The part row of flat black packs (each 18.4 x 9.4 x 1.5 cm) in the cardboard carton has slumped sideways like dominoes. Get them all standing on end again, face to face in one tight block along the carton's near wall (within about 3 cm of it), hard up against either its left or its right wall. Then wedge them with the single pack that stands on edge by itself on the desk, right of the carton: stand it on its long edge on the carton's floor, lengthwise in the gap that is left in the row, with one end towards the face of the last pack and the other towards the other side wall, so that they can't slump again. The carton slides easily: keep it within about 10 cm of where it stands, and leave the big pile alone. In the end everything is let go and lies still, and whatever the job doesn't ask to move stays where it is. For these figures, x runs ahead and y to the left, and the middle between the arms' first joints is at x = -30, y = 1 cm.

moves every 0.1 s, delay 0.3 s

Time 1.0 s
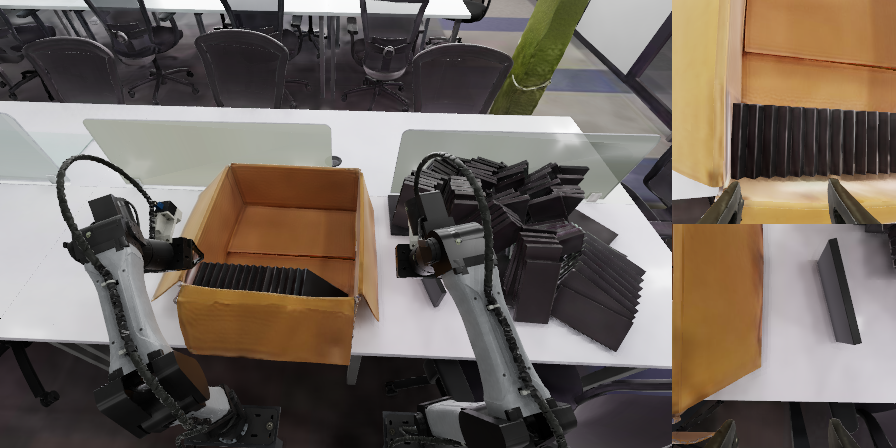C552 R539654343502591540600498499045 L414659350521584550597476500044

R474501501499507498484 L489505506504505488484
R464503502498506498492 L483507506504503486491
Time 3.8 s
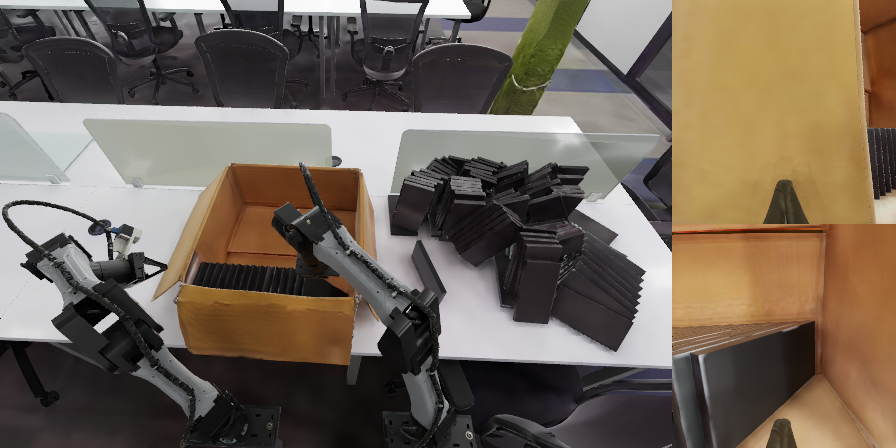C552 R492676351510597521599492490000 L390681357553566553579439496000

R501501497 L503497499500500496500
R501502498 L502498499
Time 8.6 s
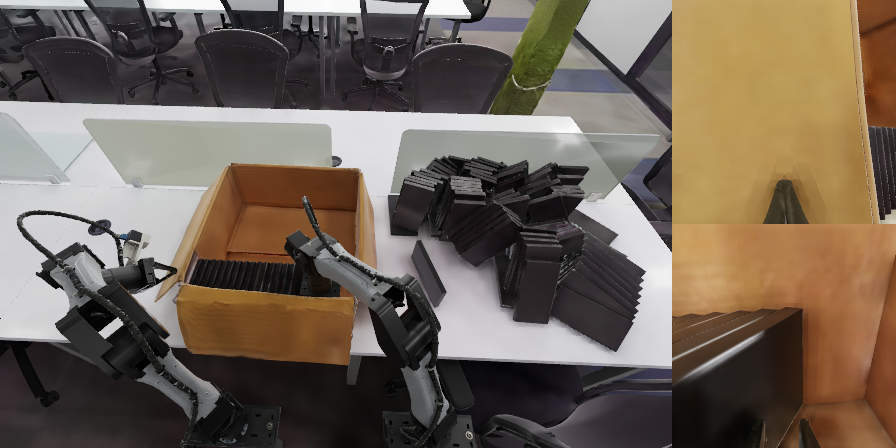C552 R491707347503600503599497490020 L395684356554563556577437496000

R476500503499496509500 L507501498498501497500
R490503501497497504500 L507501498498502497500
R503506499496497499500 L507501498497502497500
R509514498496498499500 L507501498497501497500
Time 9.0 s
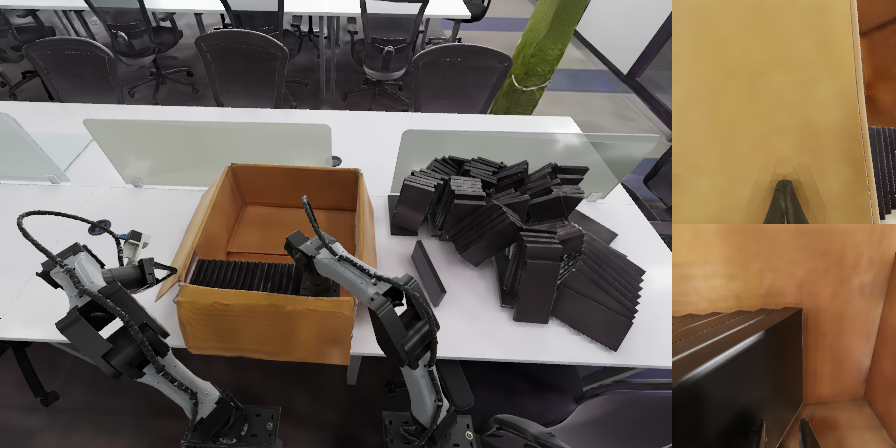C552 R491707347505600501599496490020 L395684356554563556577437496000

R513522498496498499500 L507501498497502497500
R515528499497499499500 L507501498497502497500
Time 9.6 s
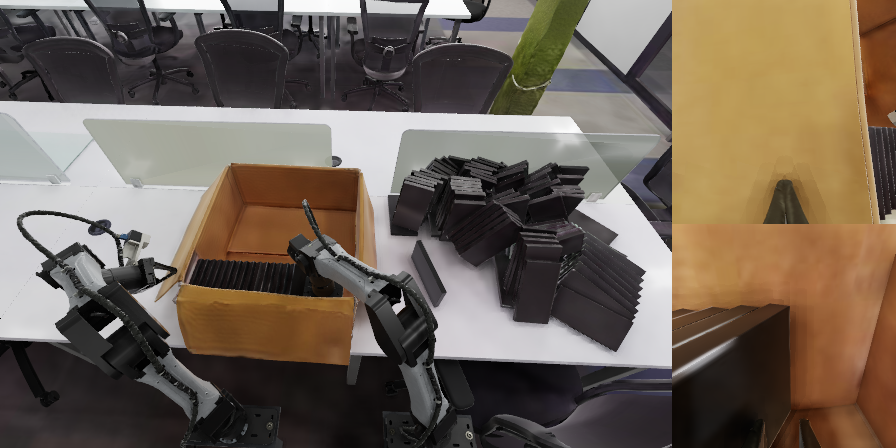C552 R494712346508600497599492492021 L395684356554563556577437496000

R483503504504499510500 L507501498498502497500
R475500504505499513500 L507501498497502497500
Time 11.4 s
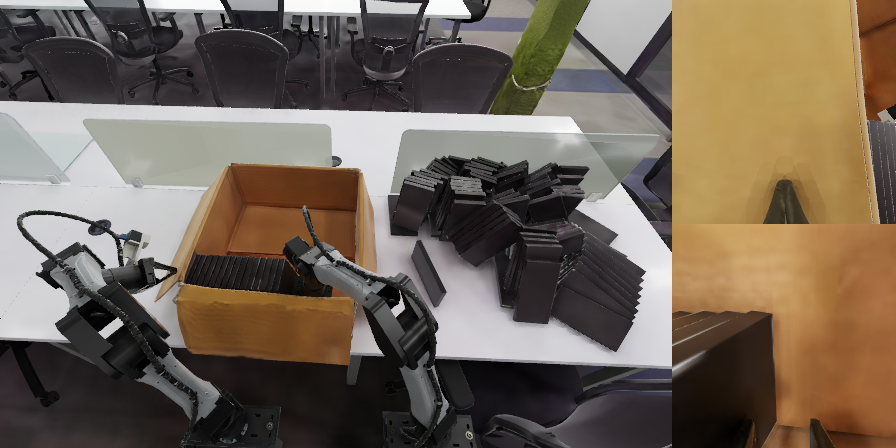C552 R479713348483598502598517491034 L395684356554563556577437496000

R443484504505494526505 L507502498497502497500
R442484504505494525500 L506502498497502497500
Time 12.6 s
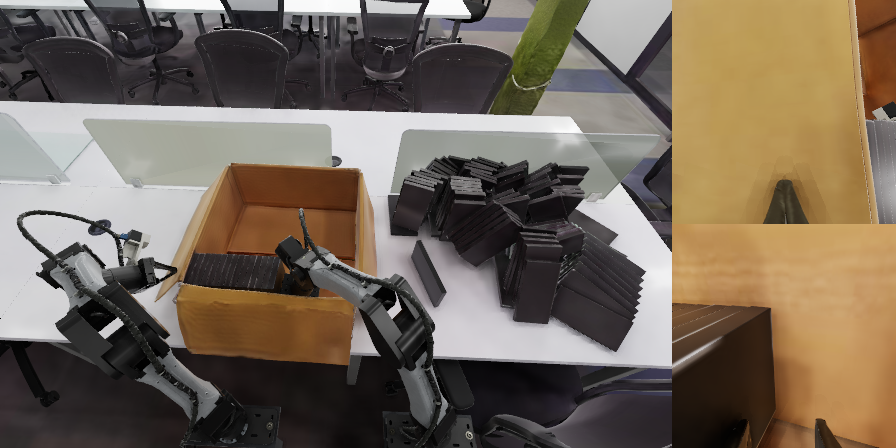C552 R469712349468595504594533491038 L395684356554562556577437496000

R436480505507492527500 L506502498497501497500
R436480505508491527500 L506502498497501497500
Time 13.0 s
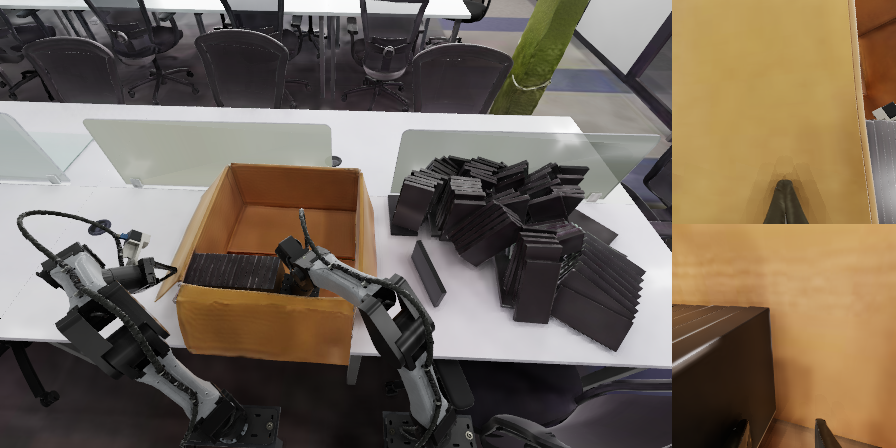C552 R469712349468595504594533490038 L395684356554562556577437496000

R436480505508491527500 L507502498497501497500
R436480505508491527500 L506502498497501497500
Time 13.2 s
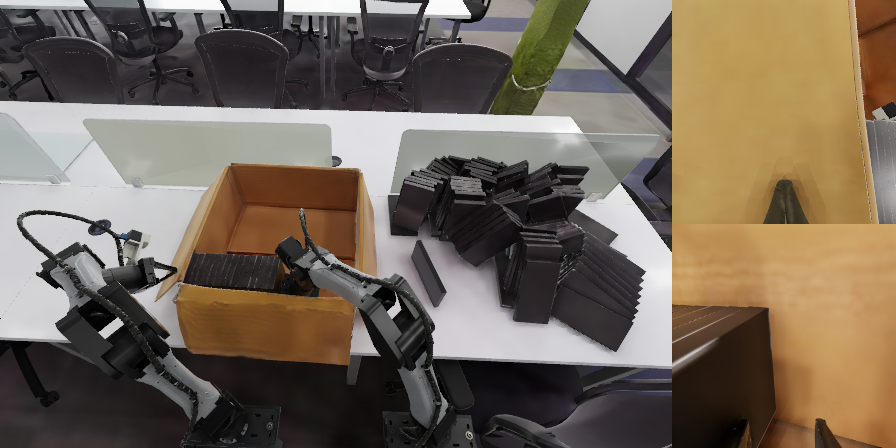C552 R469713349468595504594533489038 L395684356554562556577437496000

R436480505508491527500 L506502498497501497500
R436480505508491527500 L506502498497501497500
R452479504506492523500 L506502498497501497500
R467478503505492520500 L506501498497501497500
R481477503503493517500 L506501498497501497500
R480477502503493517500 L506501498497501497500
R494472501502494513500 L503499498497501497500
R508467500502496509500 L501497498497502497500
R515464500501497506500 L499496498497501497500
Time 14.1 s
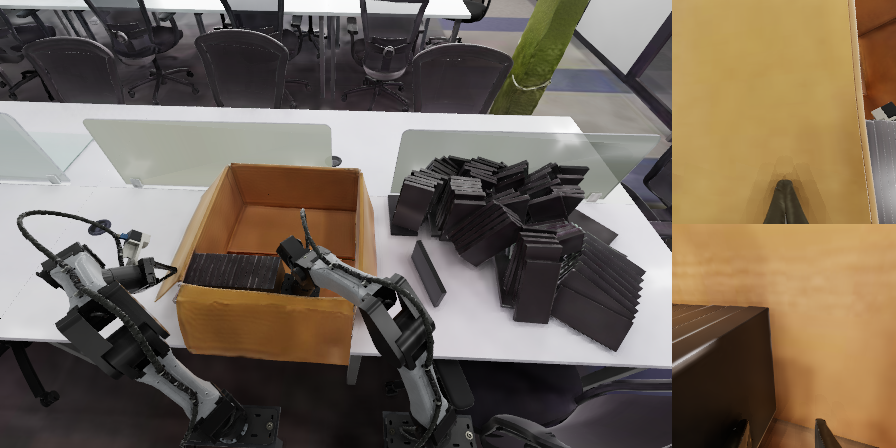C552 R469713349465594502593535490038 L395684356554562556577437496000

R521457499501498503500 L492494498498501500500
R526455499500498500500 L484492497499500503500
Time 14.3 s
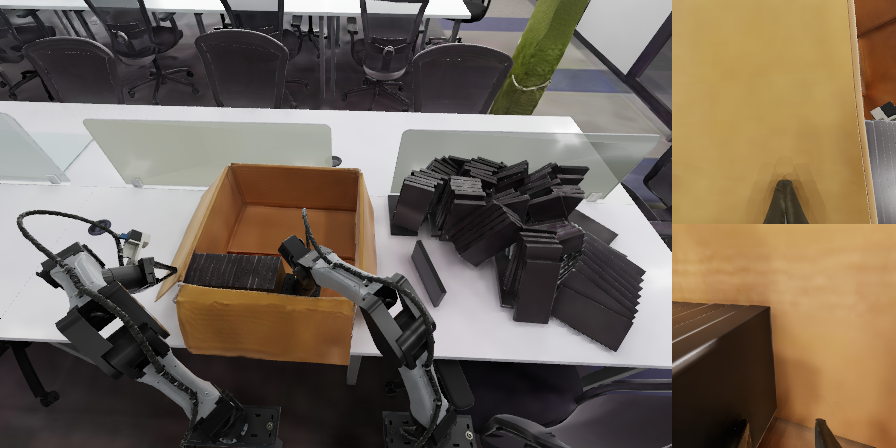C552 R469711348463593501593537491039 L396683356555562556577436496000

R523457500 L481492497500500505500
R519450499502498500500 L478490494501500508500
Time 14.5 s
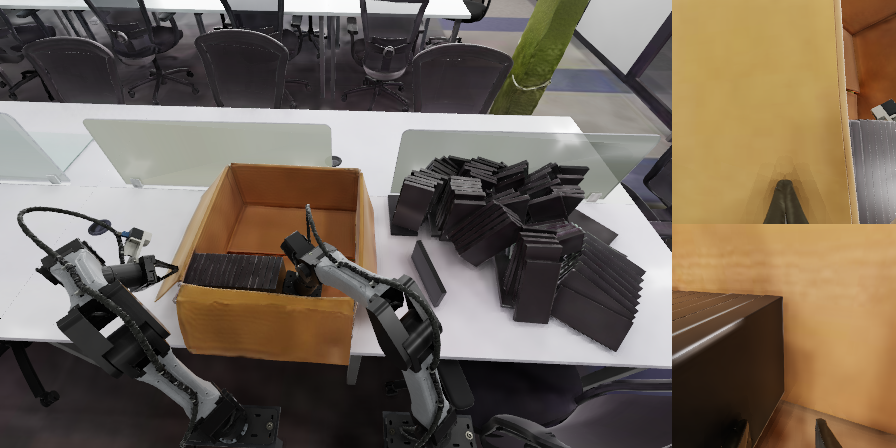C552 R471706348462592501592538492039 L397681356557562554575434496000

R516447497 L477490490501500511500
R515443497 L474489488501499513500
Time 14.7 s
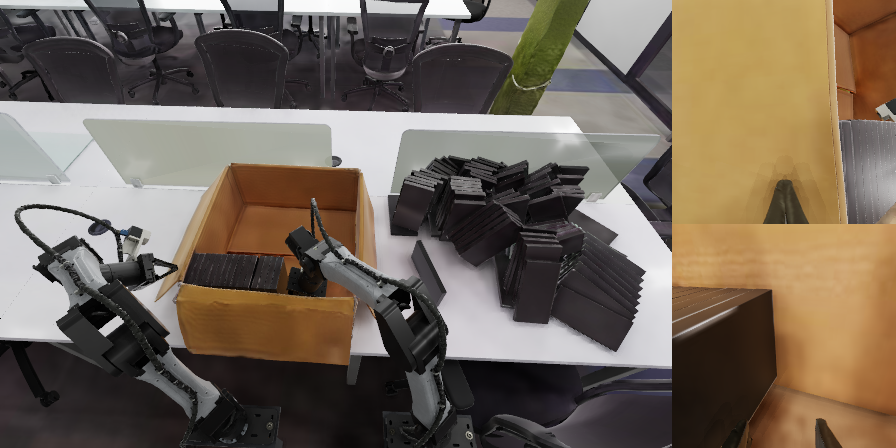C552 R474701348463593500593536491039 L396679356557562554576435496000

R521444498503498499500 L474487486501499516500
R527447498503498498500 L476484485502499518500
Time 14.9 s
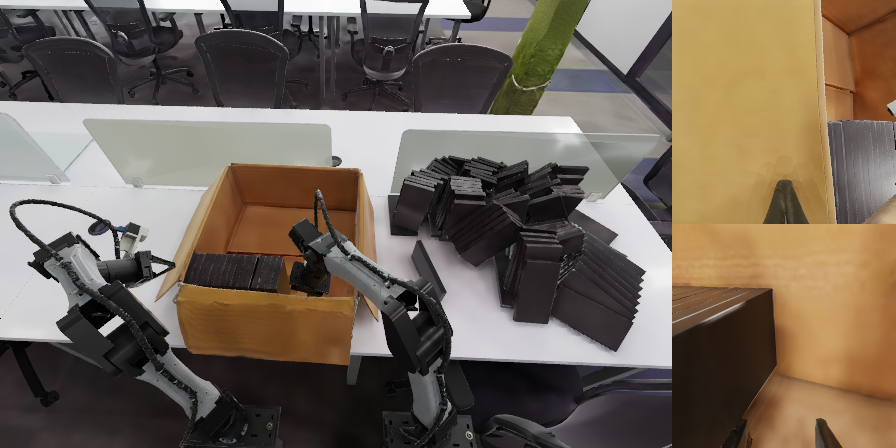C552 R476695348464593500593536491039 L395677356556563554577437495000

R531452498504498497500 L478482485503499519500
R537458498505497496500 L480482487503499517500
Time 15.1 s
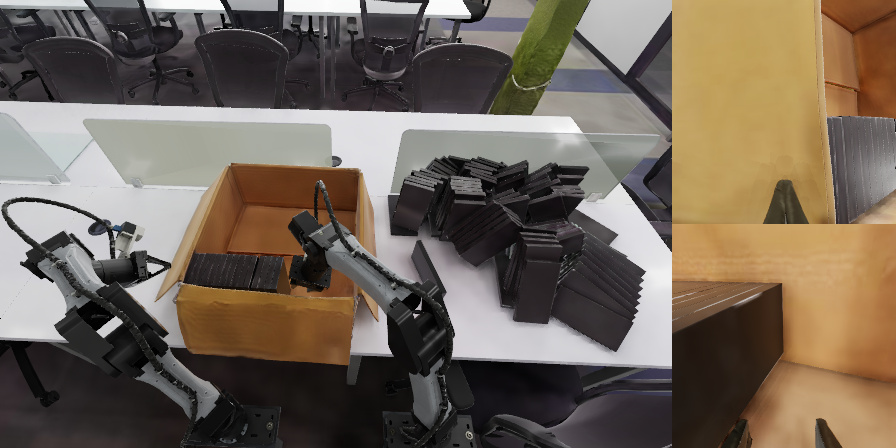C552 R476687349463593501593537492039 L393676354553566554579439495000

R542460498507496495500 L480484489503499515500
R544462500509495495500 L480488492502499513500
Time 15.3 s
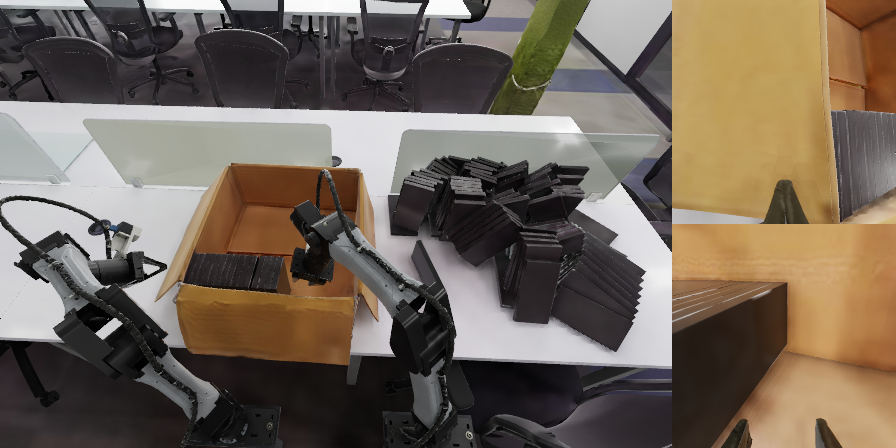C552 R479681349464593501593536493039 L392674353550568554583444495000

R546463501510494494500 L482492493502499511500
R547465502511494494500 L483493494502498510500
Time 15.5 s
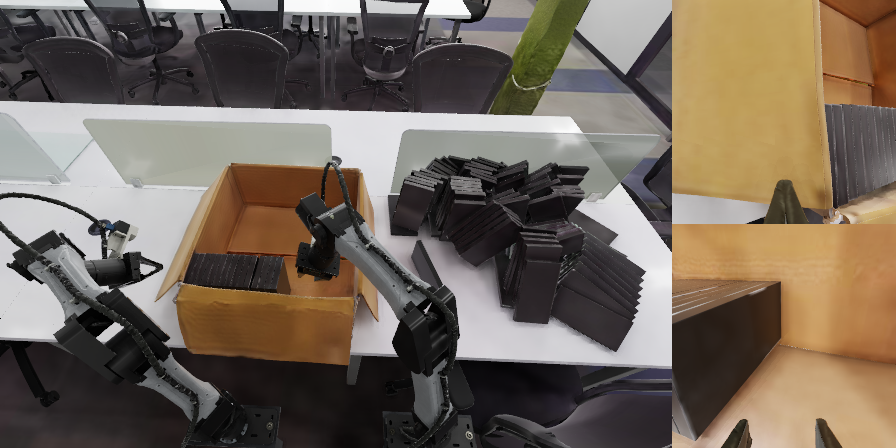C552 R484676349466594502594534494039 L391672352546570554585448494000

R547468503511493494500 L484493495503498509500
R550475504510493494500 L484493496503498509500
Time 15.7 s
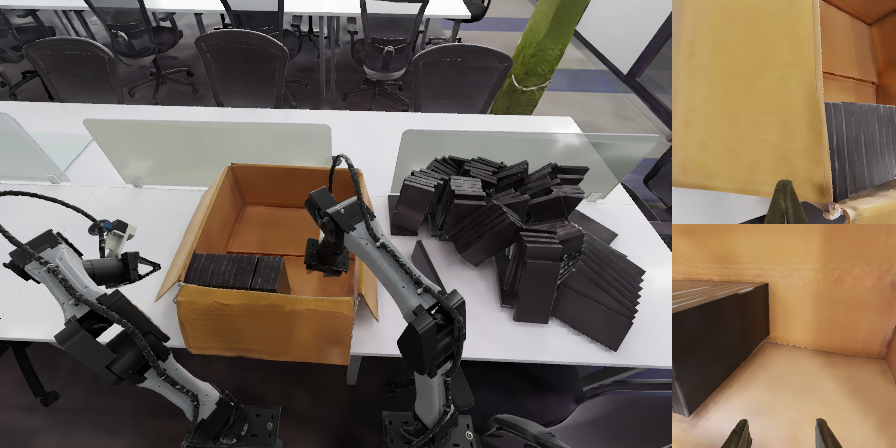C552 R490671350469595504595531497039 L391671351545571554586449494000

R551479505510493494500 L484495496503498508500
R548483505509493494500 L484496496502498508500
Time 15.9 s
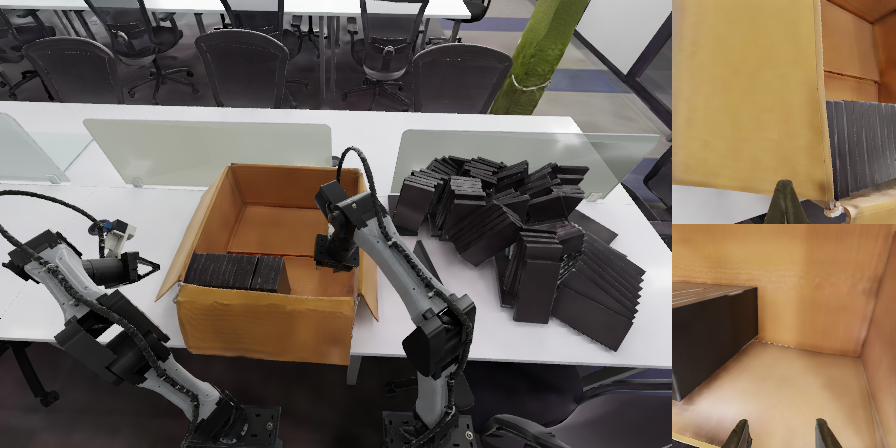C552 R496668350472596507596528500039 L391671351545571554586450494000

R548490505508492493500 L486496497502499507500
R548497505506492493500 L491496500502500506500
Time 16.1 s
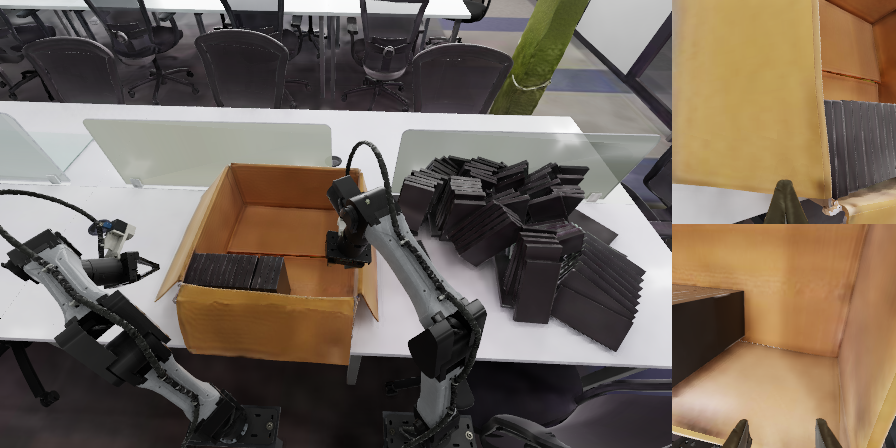C552 R504665352474596510597526502039 L390671351544572554587451494000

R549502506505492493500 L495497501502501504500
R550505507505492493500 L497498501
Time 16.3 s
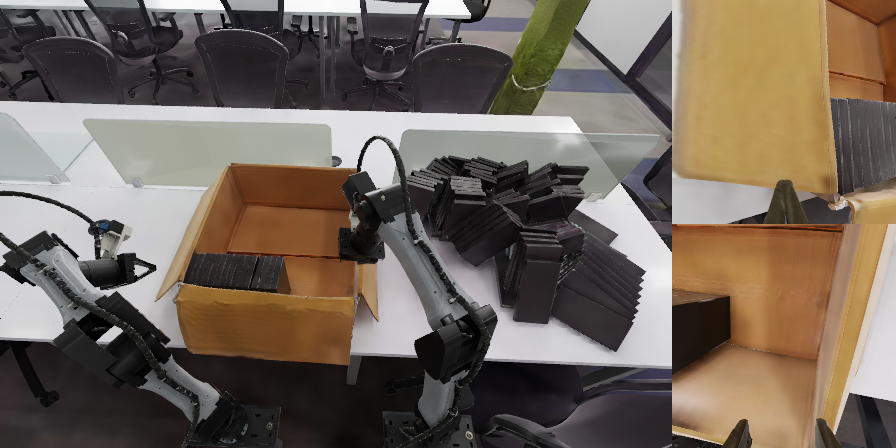C552 R511663353477596513597523505039 L388671350541572555588453496000

R548504507506491493500 L499499501
R547504507507491494500
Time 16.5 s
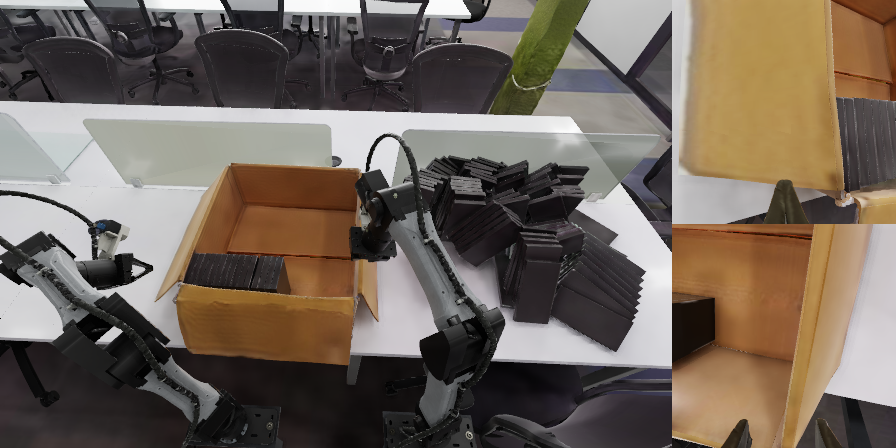C552 R518664354480597513598520507039 L387670350539573556590456495000

R532500505507492496500
R531502507507493496500
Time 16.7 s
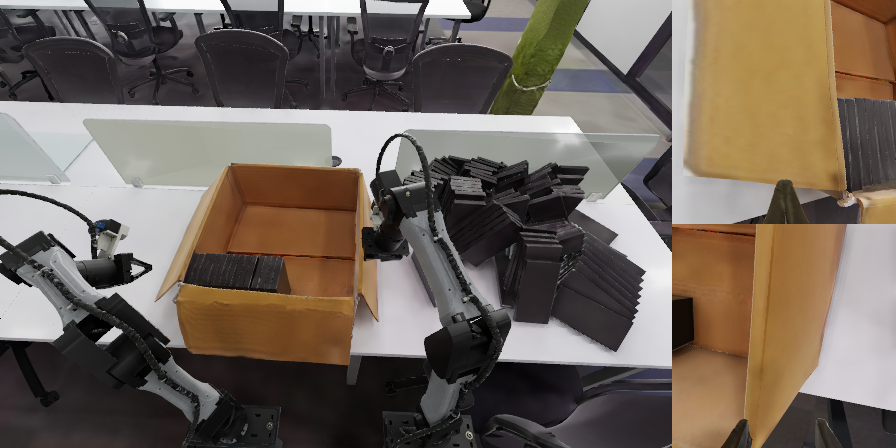C552 R526666355483598512598516509039 L386670350539573556590457494000

R534505509508493496500
R539510510507493496500
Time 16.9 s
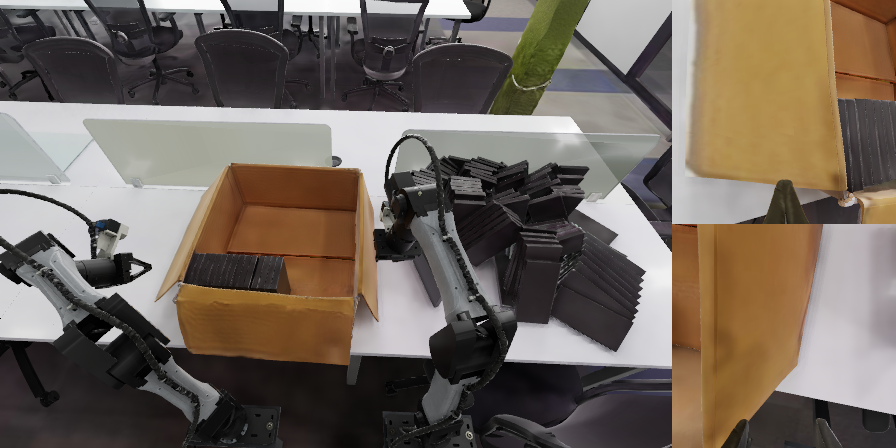C552 R533668356485598512598514511039 L386670350539573556590457494000

R542514512507494496507
R540516514508494496507
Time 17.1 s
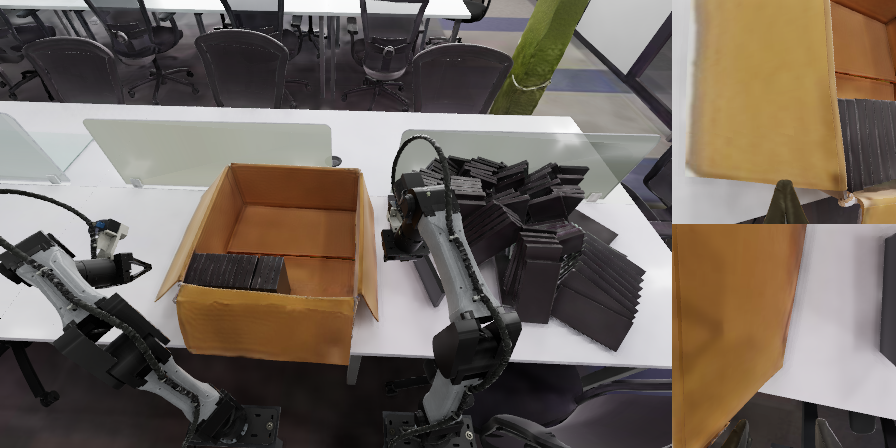C552 R536669357487598513598512514039 L386670350539573556590457494000

R537518513509494496500
R536519514509494497505
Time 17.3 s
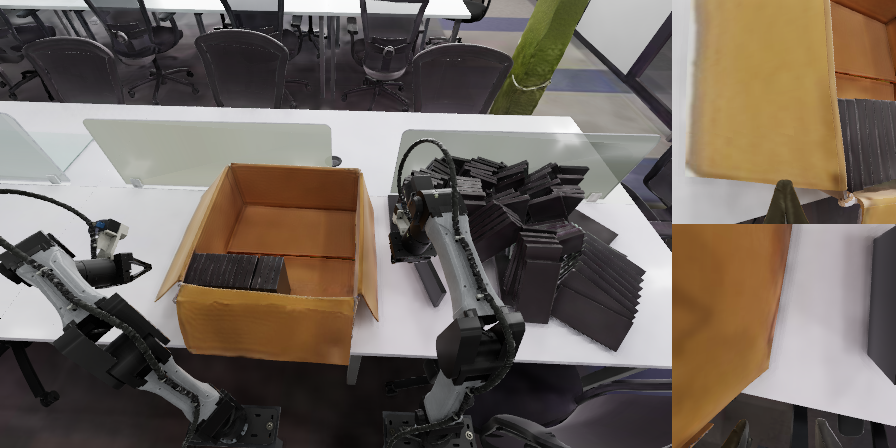C552 R543673358488598513598510515042 L386670350539573556590457494000

R537518515510494497505
R535516516510494497500
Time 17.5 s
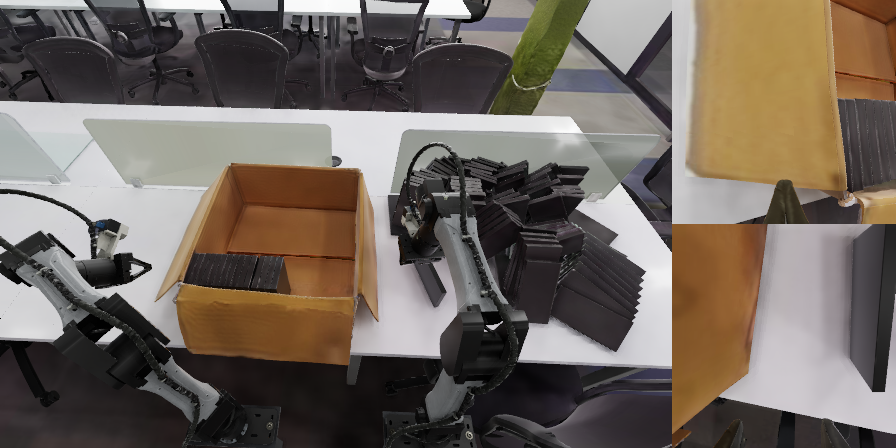C552 R549677359490599513598508516045 L386670350539573556590457494000

R525511513509495497500
R520509512508495498505
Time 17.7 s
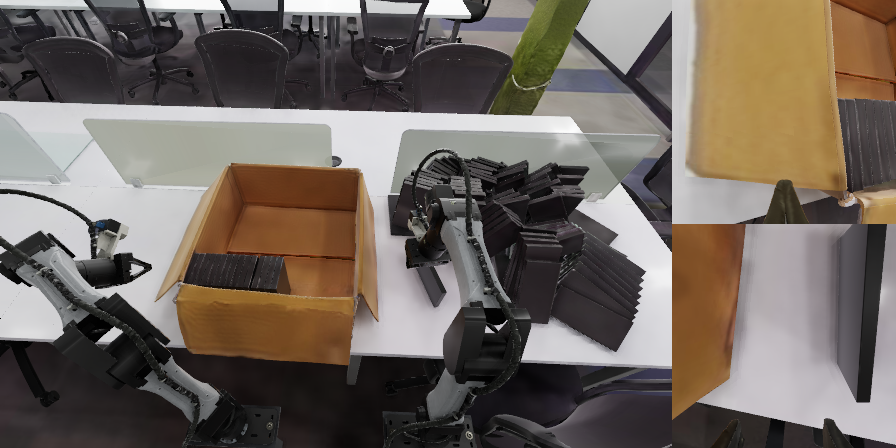C552 R555682360491599514598507517050 L386670350539573556590457494000

R518510510507495498505
R518511509505496498500
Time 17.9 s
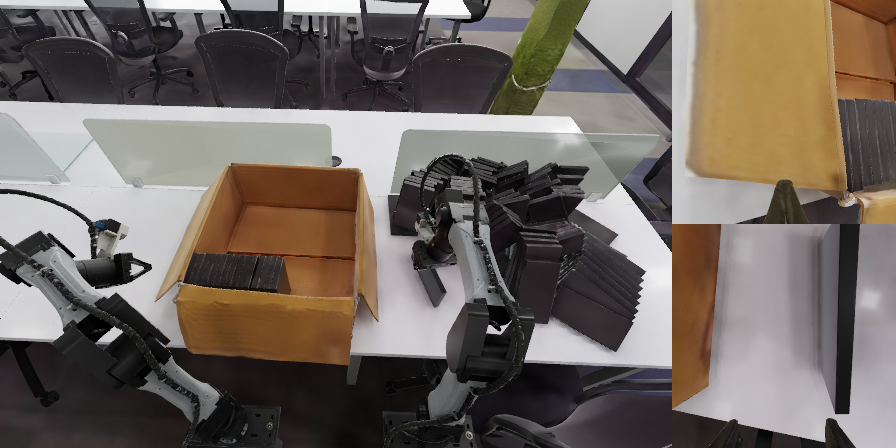C552 R560684361492598516598505518050 L386670350539573556590457494000

R517511507504497499500
R515510507504498499500
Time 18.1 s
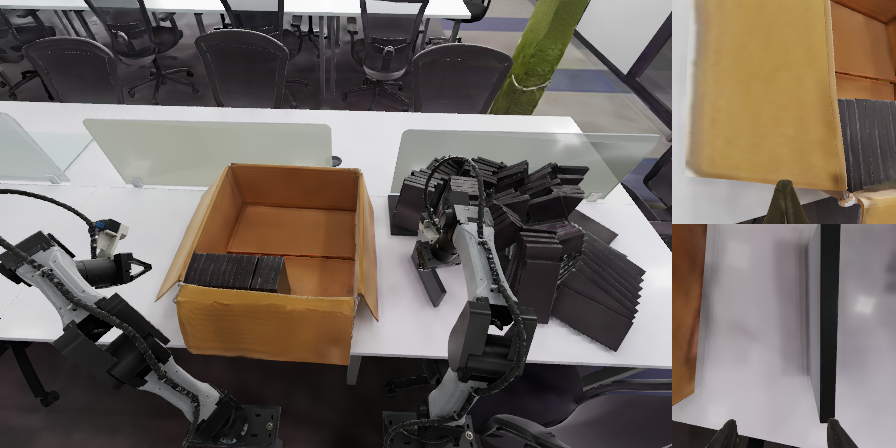C552 R562686363493598519598504520054 L386670350539573556590457494000

R512511505503498499500
R510511504502498500500
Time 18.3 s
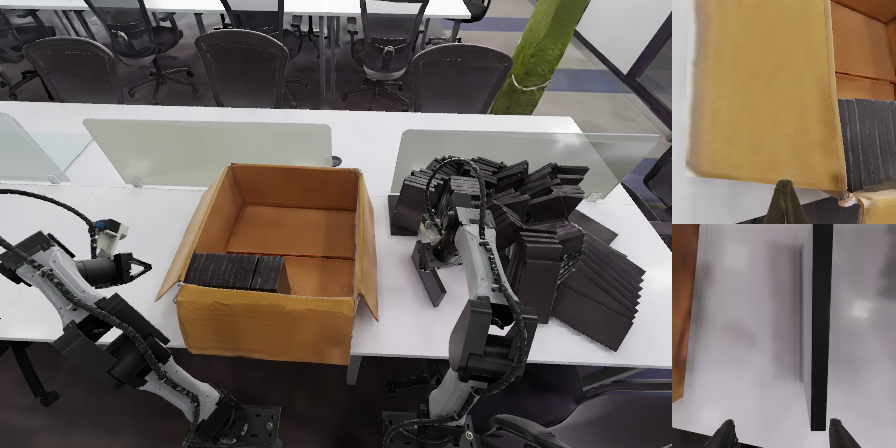C552 R565687364493598520598502521054 L386670350539573556590457494000

R510510504
R510511504502498500500
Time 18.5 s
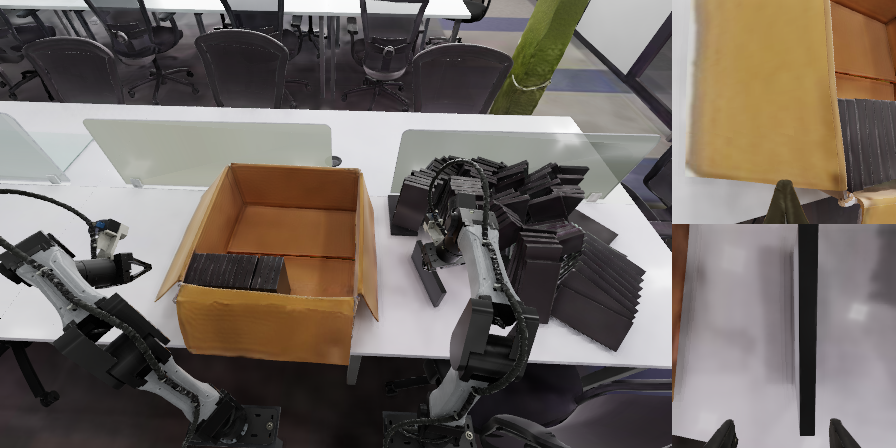C552 R566688364494598521598502522054 L386670350539573556590457494000

R509511503
R507509502
